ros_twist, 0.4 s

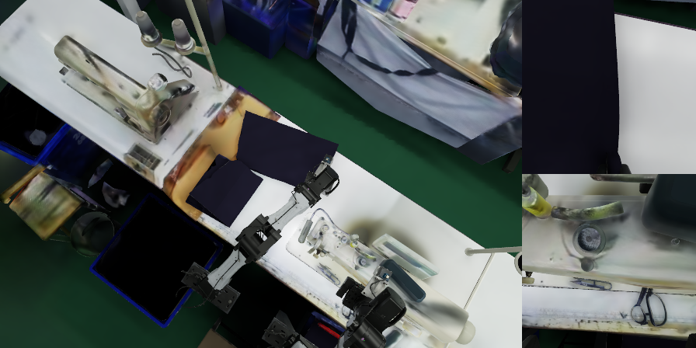R 276 -215 301, 44 3 -90, 4 -100 -2, 95. L 585 47 27, 60 -3 -80, 12 -98 13, 9. Camera 172 77 1389, 21 13 -97, 55 -84 0

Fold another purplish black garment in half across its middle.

right_twist: {linear: {x: 0.000, y: 0.000, z: 0.000}, angular: {x: 0.00, y: 0.00, z: 0.00}}
right_gripper: {position: 0.095}
left_twist: {linear: {x: 0.002, y: -0.006, z: 0.036}, angular: {x: -0.03, y: 0.00, z: 0.00}}
left_gripper: {position: 0.000}
